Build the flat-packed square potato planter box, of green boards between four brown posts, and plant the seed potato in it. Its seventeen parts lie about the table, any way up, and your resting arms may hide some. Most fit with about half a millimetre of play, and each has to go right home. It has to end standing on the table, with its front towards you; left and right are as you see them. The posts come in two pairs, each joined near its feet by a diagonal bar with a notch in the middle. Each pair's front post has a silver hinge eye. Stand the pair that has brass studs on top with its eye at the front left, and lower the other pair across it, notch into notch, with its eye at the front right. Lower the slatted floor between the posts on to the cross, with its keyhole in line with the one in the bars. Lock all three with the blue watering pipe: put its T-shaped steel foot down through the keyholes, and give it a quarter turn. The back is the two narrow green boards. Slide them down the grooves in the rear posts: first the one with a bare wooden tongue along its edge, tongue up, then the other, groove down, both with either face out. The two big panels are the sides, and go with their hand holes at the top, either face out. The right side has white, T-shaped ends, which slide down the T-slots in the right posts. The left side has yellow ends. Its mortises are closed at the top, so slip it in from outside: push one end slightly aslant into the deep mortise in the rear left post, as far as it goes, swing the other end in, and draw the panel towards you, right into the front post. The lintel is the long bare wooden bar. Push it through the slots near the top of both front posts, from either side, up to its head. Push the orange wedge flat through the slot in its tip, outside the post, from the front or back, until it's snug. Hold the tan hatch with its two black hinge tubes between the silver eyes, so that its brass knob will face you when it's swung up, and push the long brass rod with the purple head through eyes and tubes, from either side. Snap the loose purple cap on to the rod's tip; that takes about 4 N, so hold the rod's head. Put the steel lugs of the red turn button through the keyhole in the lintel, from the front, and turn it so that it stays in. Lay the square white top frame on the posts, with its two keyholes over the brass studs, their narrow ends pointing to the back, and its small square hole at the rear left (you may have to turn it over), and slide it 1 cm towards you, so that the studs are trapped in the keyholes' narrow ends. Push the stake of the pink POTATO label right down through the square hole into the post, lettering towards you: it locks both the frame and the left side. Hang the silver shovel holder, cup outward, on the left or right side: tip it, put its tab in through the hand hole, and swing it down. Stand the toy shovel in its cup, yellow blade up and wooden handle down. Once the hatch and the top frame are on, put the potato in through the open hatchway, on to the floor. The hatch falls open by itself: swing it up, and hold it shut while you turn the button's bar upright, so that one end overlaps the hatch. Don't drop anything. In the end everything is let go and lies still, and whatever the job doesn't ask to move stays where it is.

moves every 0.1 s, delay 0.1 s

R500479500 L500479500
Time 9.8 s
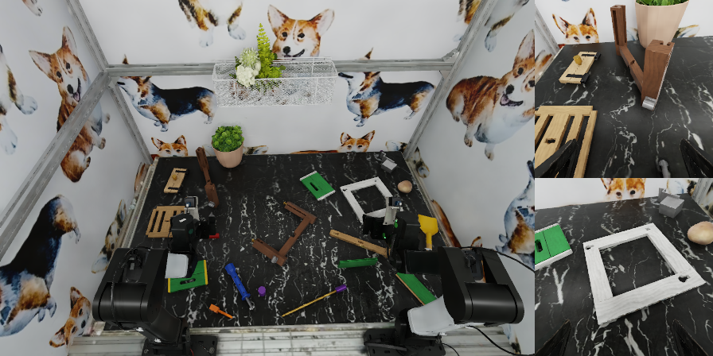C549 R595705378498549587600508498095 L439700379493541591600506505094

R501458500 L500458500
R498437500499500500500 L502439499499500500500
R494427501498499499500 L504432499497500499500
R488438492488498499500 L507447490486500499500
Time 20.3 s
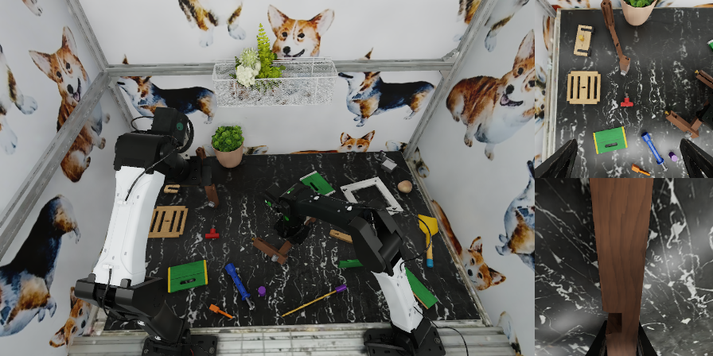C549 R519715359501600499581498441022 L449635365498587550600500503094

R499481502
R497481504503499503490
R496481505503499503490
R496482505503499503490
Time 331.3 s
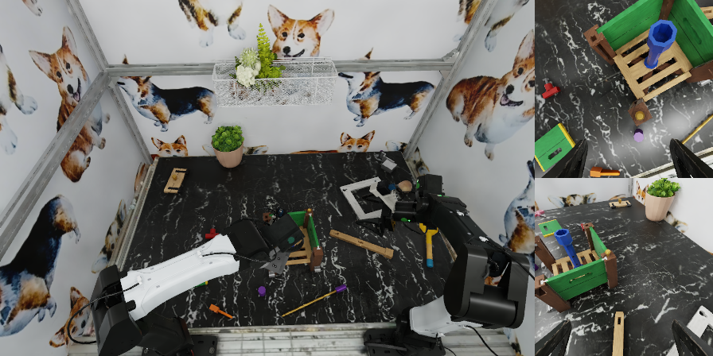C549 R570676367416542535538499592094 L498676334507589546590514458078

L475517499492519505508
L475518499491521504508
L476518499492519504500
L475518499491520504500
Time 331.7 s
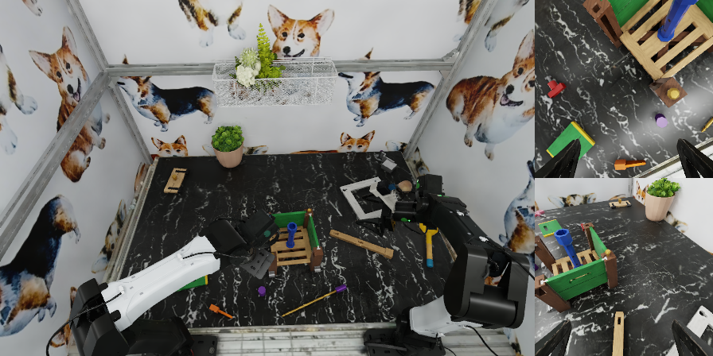C549 R570676367416542535538499592094 L486681333508593537582515445089

L475519499491522504500
L476519499491520504500
L474520499491521504506
L474520499491523503506
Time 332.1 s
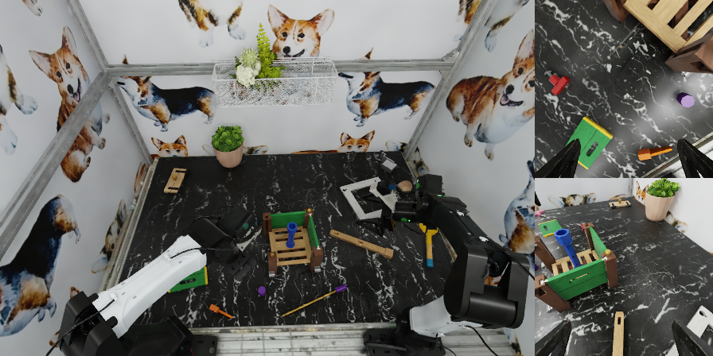C549 R570676367416542535538499592094 L476686333507596529572515432090

L475519498491521503500
L474521498491522503500
L473522498490523503500
L474521498491521503500
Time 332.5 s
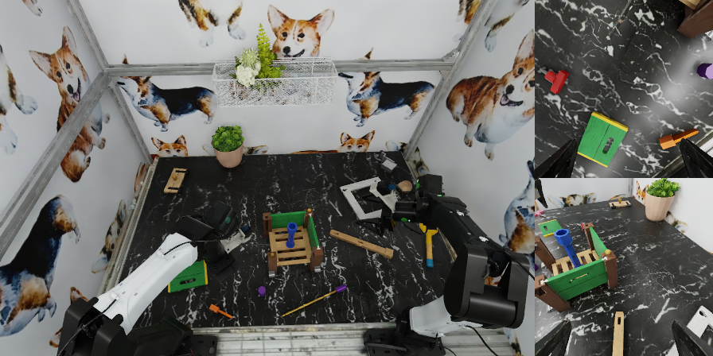C549 R570676367416542535538499592094 L465692334507598520559513420094

L472523499490521503500
L474524498489522503500
L474525499489520503500
L485518498492516501500
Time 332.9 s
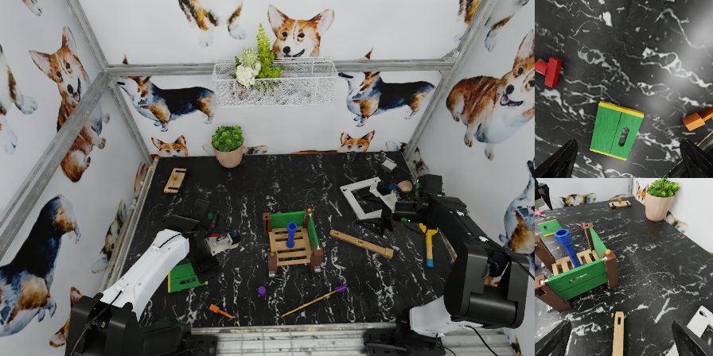C549 R570676367416542535538499592094 L454697334503599512545509411094

L488515499493514500500
L489514500494512499500
L488515501494510500500
L490515500494509499500
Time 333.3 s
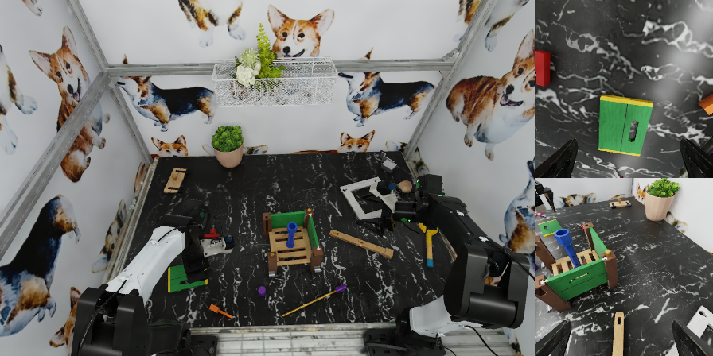C549 R570676367416542535538499592094 L449701334501600507534506406094

L493513500495508499500
L493512500495506499500
L494511499495506499500
L493511499495505500500
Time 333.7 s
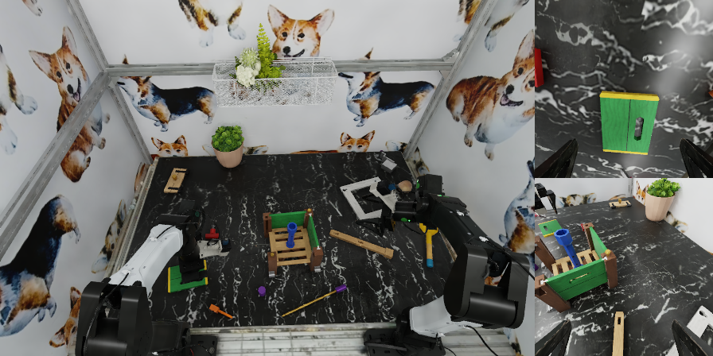C549 R570676367416542535538499592094 L446703335501600505527505404094

L493511498494504500500
L494511498495503500500
L496509498495502499500
L498507498496501499500
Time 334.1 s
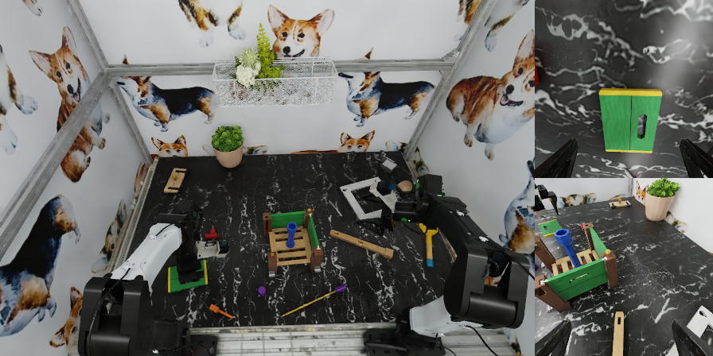C549 R570676367416542535538499592094 L443704335500600503523503403094

L500507498496501499500
L500507498496500499500
L500507498496500498500
L500506498496500498500
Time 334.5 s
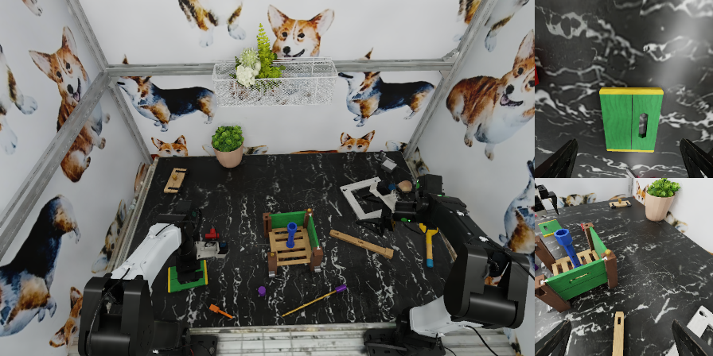C549 R570676367416542535538499592094 L443705335499600503522503403094

L501505498497500498500
L502502499
L503501499
L502501499
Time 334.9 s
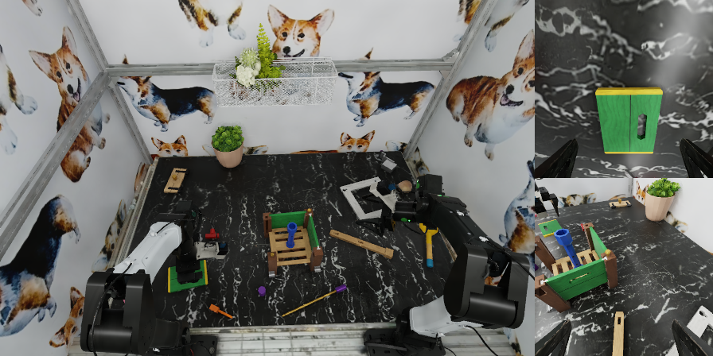C549 R570676367416542535538499592094 L443706334500600500522501402094

hold
hold
hold
hold
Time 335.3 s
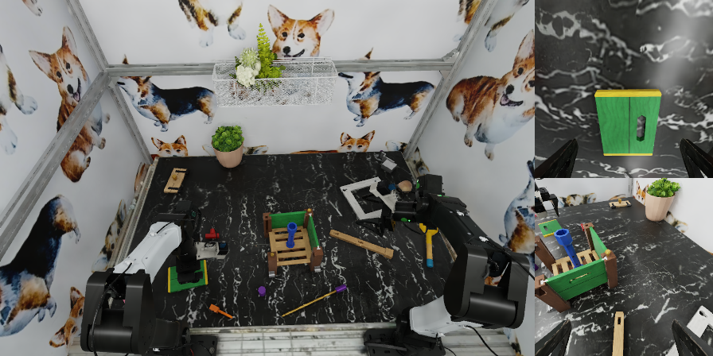C549 R570676367416542535538499592094 L443706334501600500522500402094

L500511500
L500520500
L500521500
L500518503
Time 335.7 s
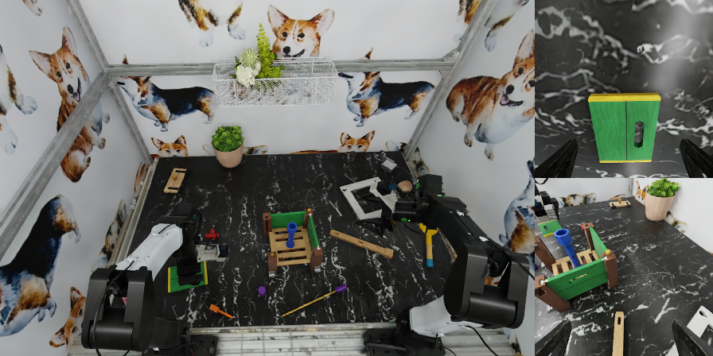C549 R570676367416542535538499592094 L443710333501600498522498402094

L501514507502500500500
L501513506
L501512505
L501509504
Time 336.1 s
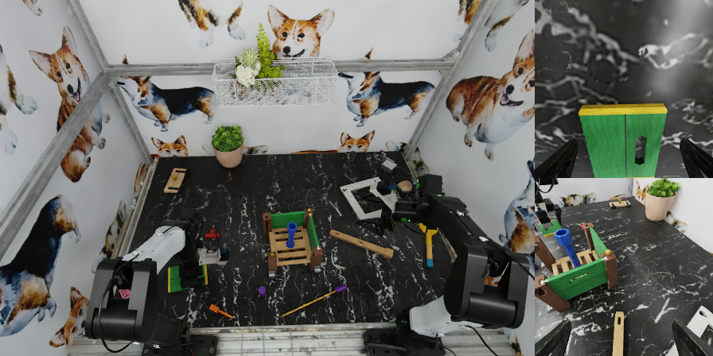C549 R570676367416542535538499592094 L443715333501600497522497403094

L501508504
L501508503
L501509503
L501508502
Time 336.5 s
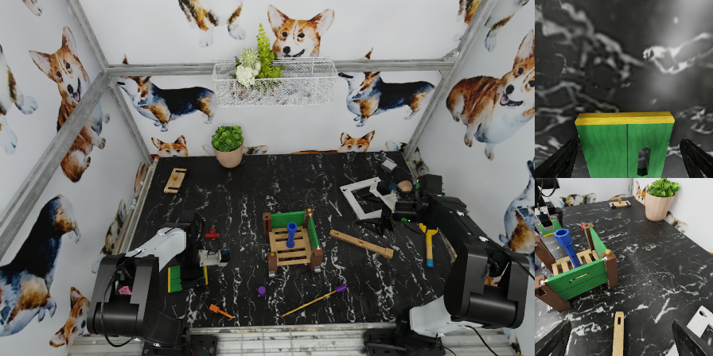C549 R570676367416542535538499592094 L443718333501600498522498402094

L501505503
L501502503
L501500503
hold
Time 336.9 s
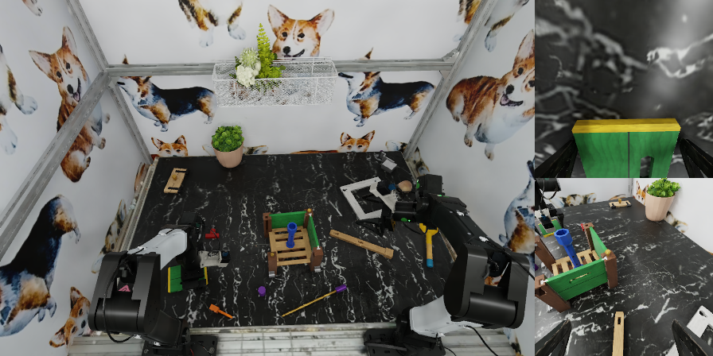C549 R570676367416542535538499592094 L443720334501600499522498402094

hold
hold
L501499500500500501460
L500499500500500501460
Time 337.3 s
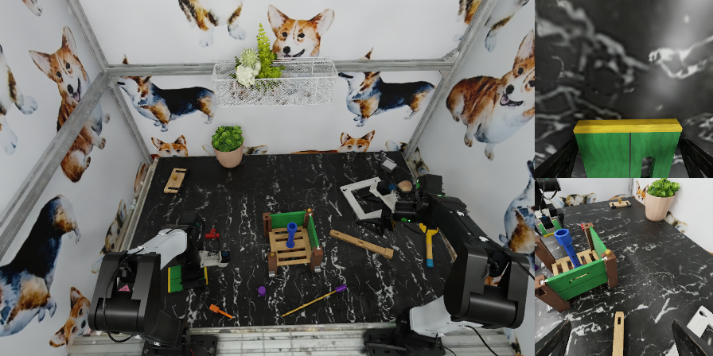C549 R570676367416542535538499592094 L443720334501600499522499402087

L500495500500499501460
L499491500500499501460
L499478500500499501460
L499464501
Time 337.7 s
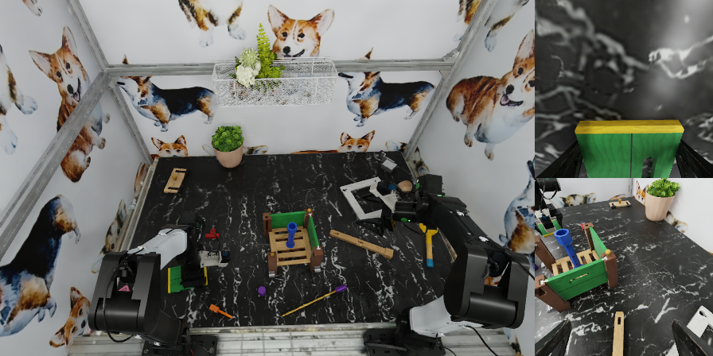C549 R570676367416542535538499592094 L443720334501600498523498403081

L499467502
L499477500
L498490494
L498494494
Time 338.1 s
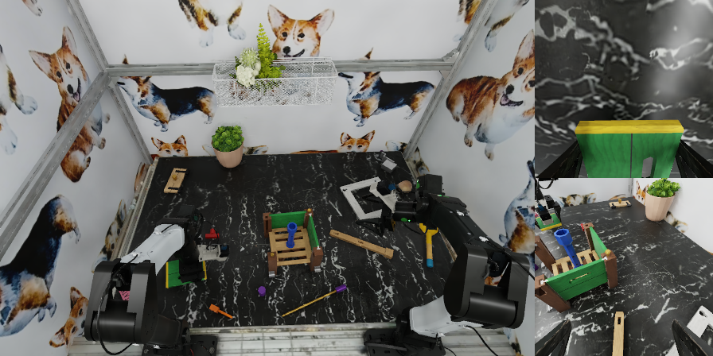C549 R570676367416542535538499592094 L443713335501600500523500403081

L499494497
L499494499
L499494501
L499495502
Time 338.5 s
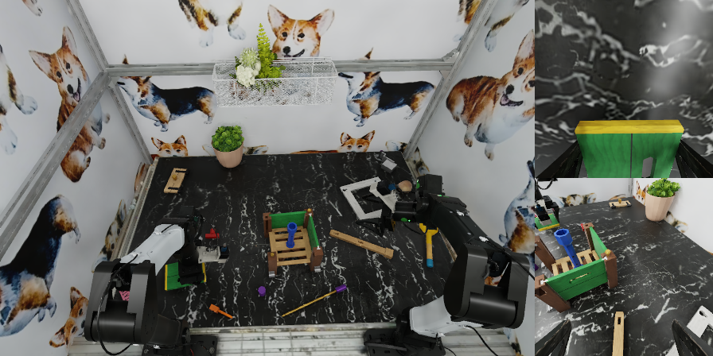C549 R570676367416542535538499592094 L443712333501600497523497403081

L499496503
L499498501
hold
hold
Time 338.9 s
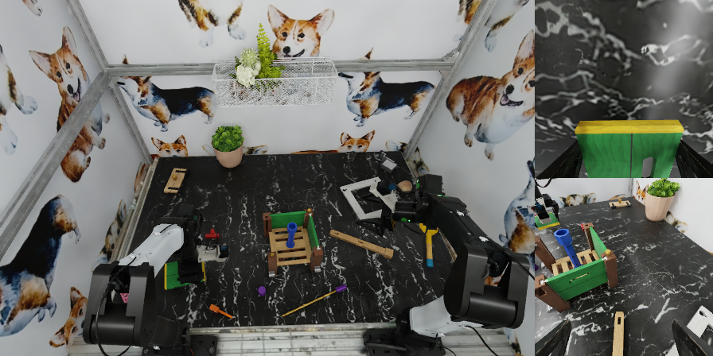C549 R570676367416542535538499592094 L443711334501600499523498403081

hold
hold
R485497498497504501478 L502497504499496497490
R471495497493507501478 L505493508497492494490
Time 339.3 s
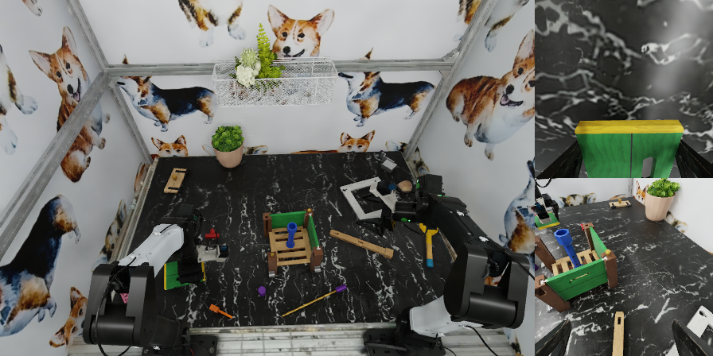C549 R570676367417542535539500592089 L443711334500600499524499403081

R459492496491510501487 L507491511496489491490
R467489503493510501500 L508496507494490491490
R471491508492513501488 L508498502492489490490
R470493510491515502488 L509497501491488489490
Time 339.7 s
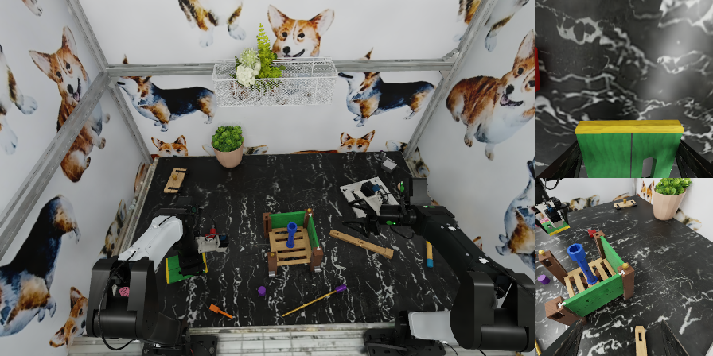C549 R558674363417545534542507591070 L444707339505600499530497405081

R463493507490516501493 L510494504491486487490
R471491507493514501500 L509496503492488489490
R473489510494516502484 L510496503492488489490
R471489510493517502484 L511496502491488488490
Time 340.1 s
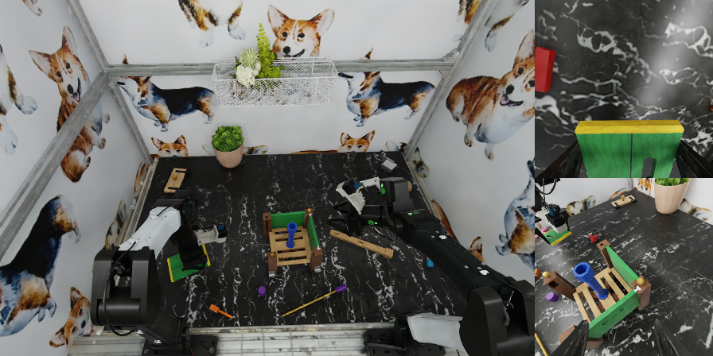C549 R546674361420549536549517586058 L446705341514599496540490409081

R463488508492518502491 L511494505490486487490
R470487509495515502500 L509496503492488489490
R472481513496517502488 L509496503491488488490
R469477516496518503488 L510495502491487488490
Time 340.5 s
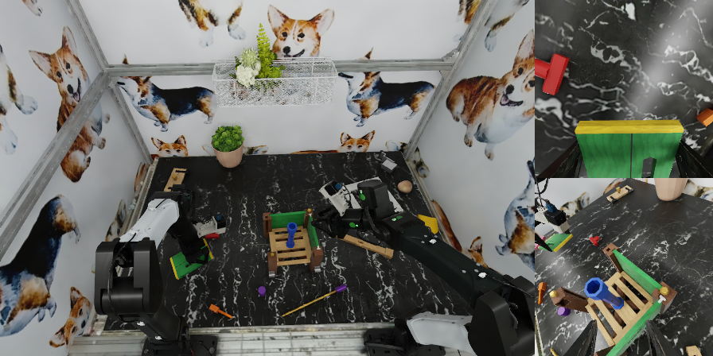C549 R535675358425555537557526578043 L448702344522597493549483414081

R460477514495518503493 L511494506490486486490
R468484512495515503500 L510495504492488488490
R470488513494516502492 L511495503491488488490
R469488512493517502492 L511494503491487487490
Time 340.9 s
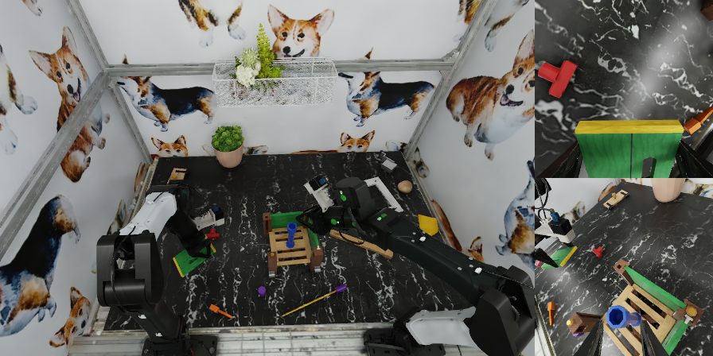C549 R523670358428557540565532569033 L449699347531595491556475421081

R460486510492517502495 L511493506490486486490
R468487508494514502500 L509495505492488488490
R470489509493516502500 L510495505491488488490
R468490509492517502500 L511494505491487487490
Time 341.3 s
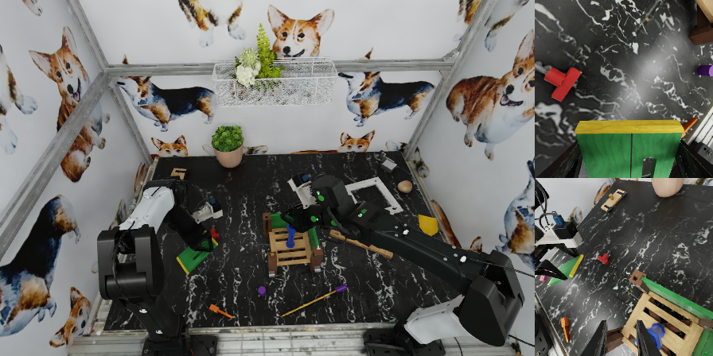C549 R512668357432561542571538560027 L451697350539591491562466429081

R460489508491517502500 L512492508490485486490
R467490505494514502500 L510494506492487487490
R470491506493515501500 L510493506491487487490
R468492506492516501500 L511493507491487486490
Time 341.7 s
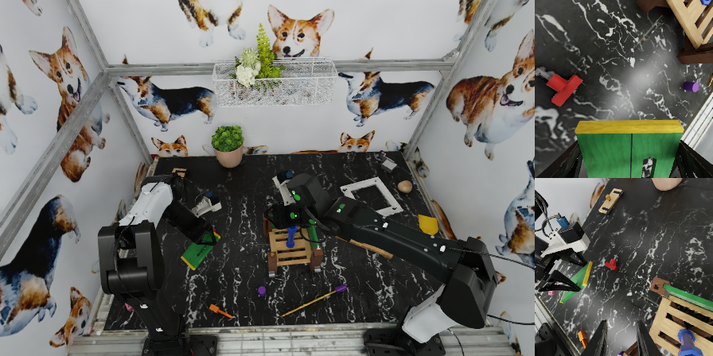C549 R500666356437564543576543548027 L453694353548588491566458438081

R459490505491516501500 L511492509490485485490
R468494504493513501500 L510494507492488487490
R470496503493514500500 L510493507492487487490
R469496503492515500500 L510492508491487487490
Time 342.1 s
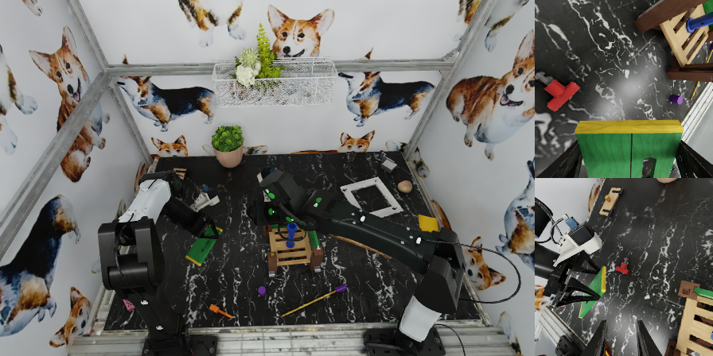C549 R488663356440568543580548536027 L455691355556583493568450447081

R459493503491516501500 L510491511491485485490
R468497501493513500500 L508493509492488487490
R486503502496510499500 L510491511491485485490
R501506504498508497500 L512487515490482482490
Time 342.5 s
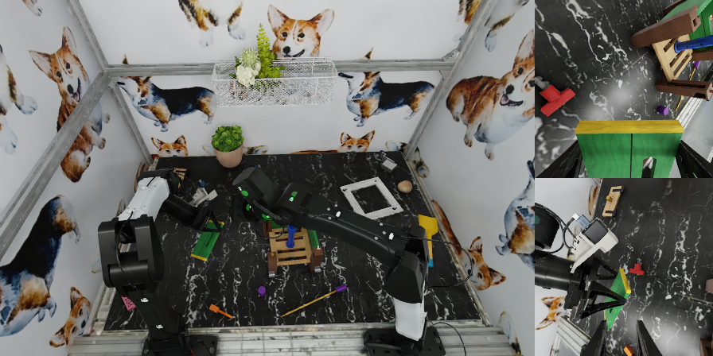C549 R476660355443571542582552524027 L457688358563578496570442458081

R502504506500506498500 L514484519488478480490
R499501507502505499500 L514483522488476478490
R497499508503504500500 L514483523489477479490
R496498508503503501500 L513484523491479480490
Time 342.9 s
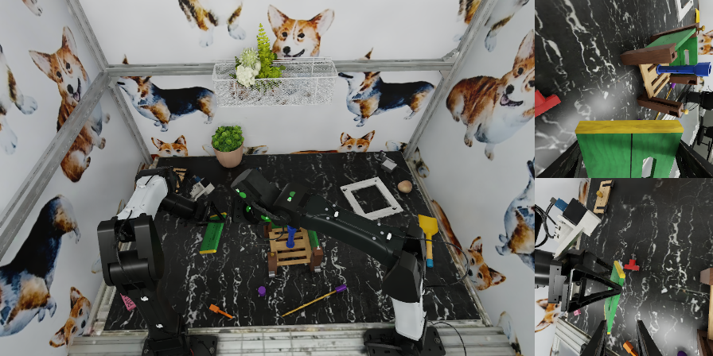C549 R478662354447574542584550519027 L460684362573569502567430477081

R495498506503502501500 L510486521492482482490
R496499504 L507490516495487486490
R496498503 L506492513496490488490
R496497502 L506493511497491489490
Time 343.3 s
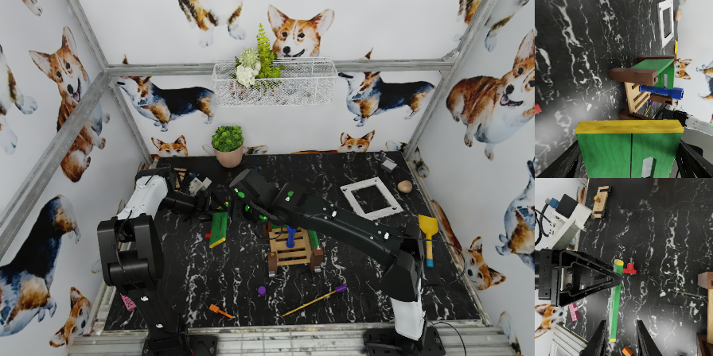C549 R478662356449573544585549518027 L463680367579561509561421493081

R496497500 L506493511497491489490
R497498500 L506493510497491489490
R498499499 L507491509498492489490
L507490508499493489490
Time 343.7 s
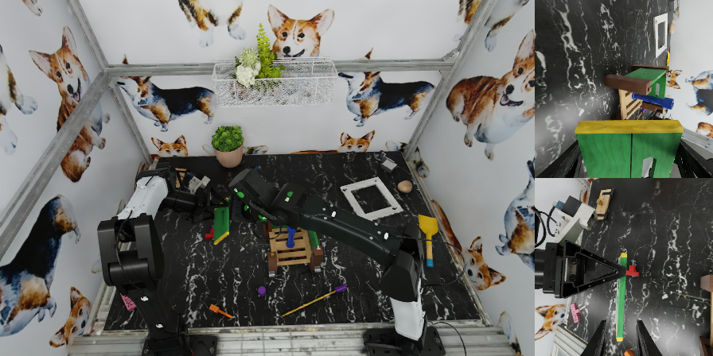C549 R477661356448572545585550518027 L464680369581557513557418502082

L506490506501495491490
L505492504502497492490
L505493502502499493490
L504495501502499494490
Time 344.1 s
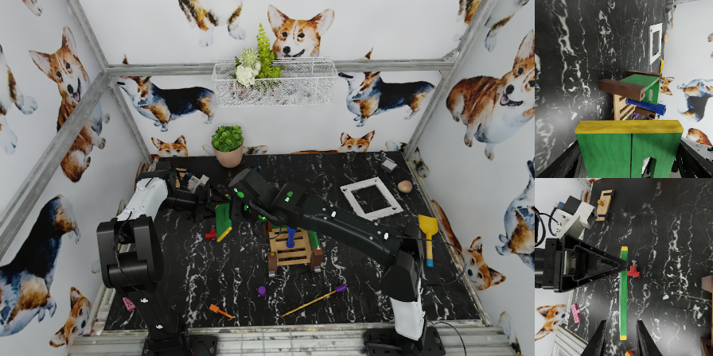C549 R477661356447572546584550518027 L464678371583554516554416506082

L504495501502500495490
L504496501502500495490
L503496500502500496490
L502497500502500497490
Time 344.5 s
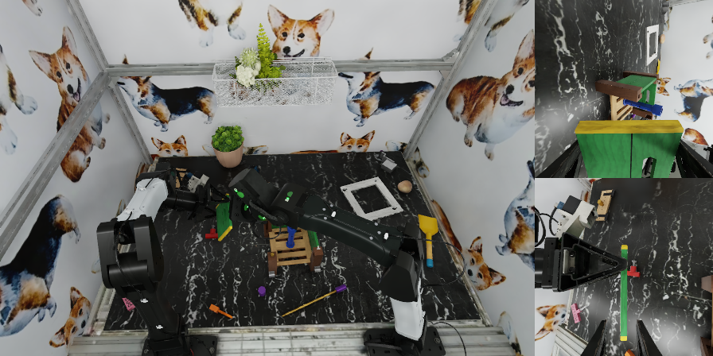C549 R477661356447572546584550518027 L465678371584552517551414506082

L501498500
hold
hold
hold
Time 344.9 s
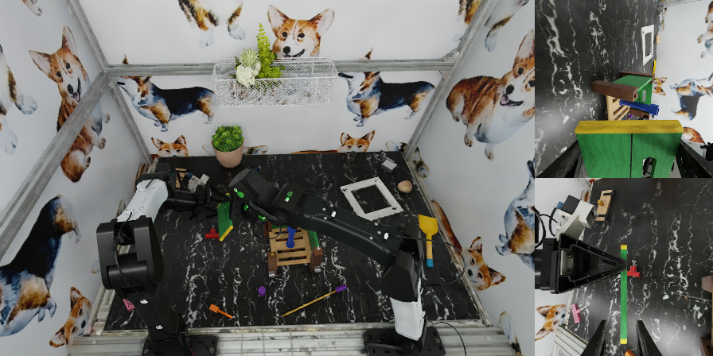C549 R477661356447572546584550518027 L465677371585549518549413505082

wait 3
R496509505
R492515510
R489519513
R489520515
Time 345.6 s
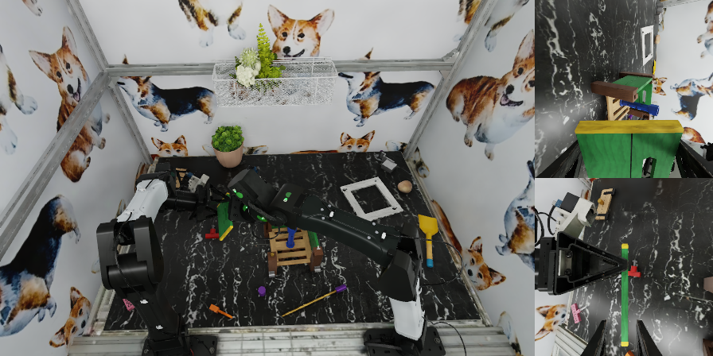C549 R475663357447572545584550518027 L465677371585549518549413505082

R491514513
R492506513
R494500512
R495499512
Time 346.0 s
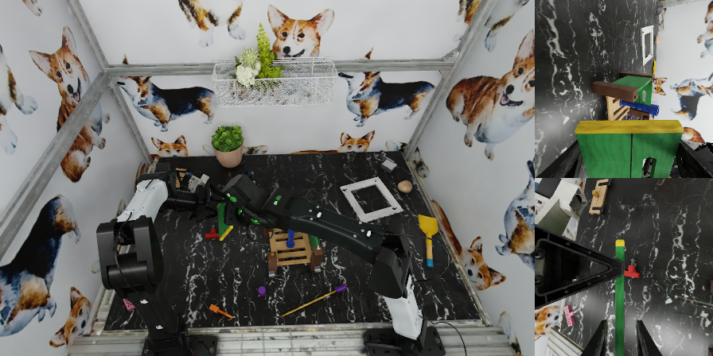C549 R472670358448574543585549518027 L465677371585549518549413505082

R495500512
R495500512
R495501513
R496500512
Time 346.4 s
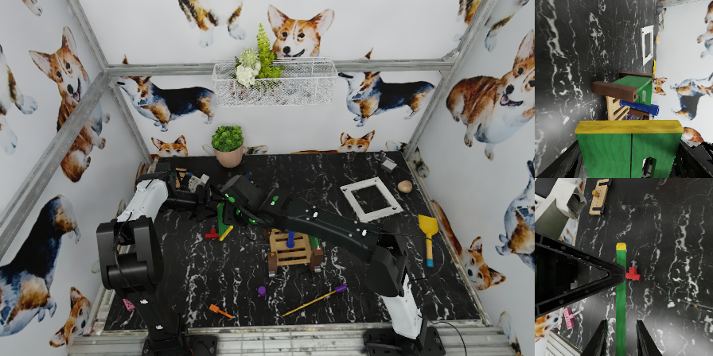C549 R471672359448574543585549519027 L465677371585549518549413505082

R498497510
R499495509
R499494508
R499494508
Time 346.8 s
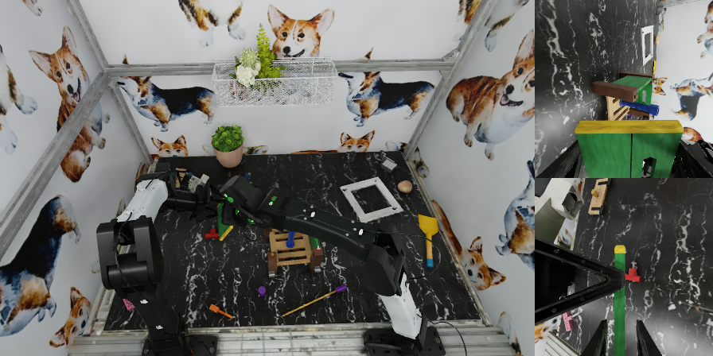C549 R470673360448574543585549519027 L465677371585549518549413505082

R500495508
R500496507
R500498505
R500499502
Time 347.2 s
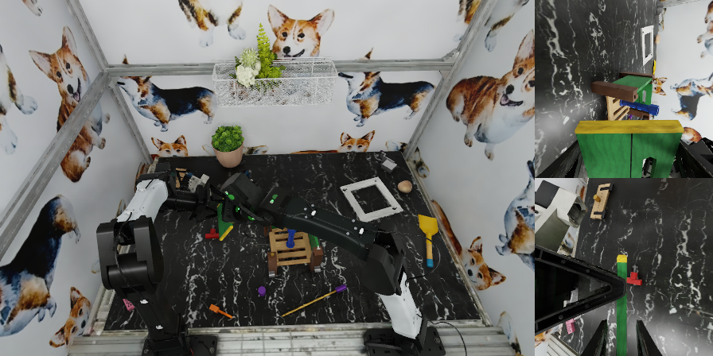C549 R470671362447572545584550519027 L465677371585549518549413505082

hold
hold
hold
R500501499500500499474
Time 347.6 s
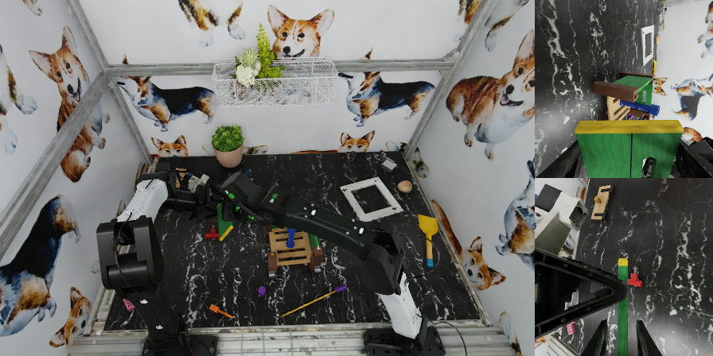C549 R470671362447572545584550519027 L465677371585550518550413505082

R500501499500500499474
R500500499500500500490
R500500500500500500494
R500500500500500500494
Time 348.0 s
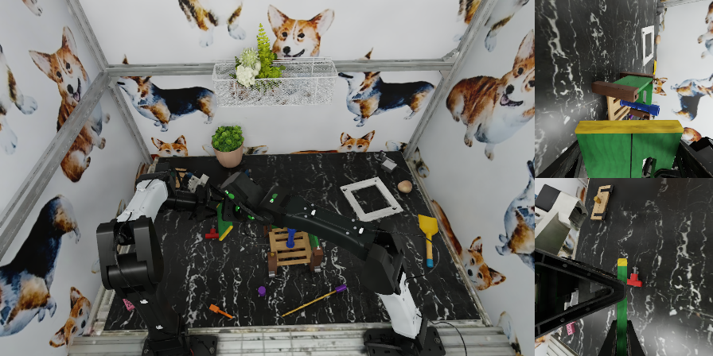C549 R470671362447572545584550519008 L465677371585550518550413505082

R500500500500500500494
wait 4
L500500500500500500514
L500500500500500500514
L495497499500500500513
L490495499
